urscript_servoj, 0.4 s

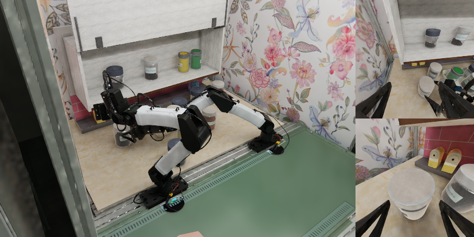R joints 62 149 112 17 22 9, 378 282 80, 74 60 -31, 63 -78 -2, 91. L joints 29 56 44 -7 35 11, 328 375 278, 96 -13 -26, -14 -99 0, 91. Camera -668 694 866, 69 -47 -54, -56 -83 0
servoj([1.0876, 2.6013, 1.9611, 0.2947, 0.3833, 0.1524]) # right
rq_move(2) # right
servoj([0.5057, 0.9710, 0.7600, -0.1250, 0.6115, 0.1978]) # left
rq_move(2) # left

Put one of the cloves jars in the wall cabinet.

servoj([1.0573, 2.8152, 2.3224, 0.1190, 0.3189, 0.1163]) # right
rq_move(1) # right
rq_move(0) # left
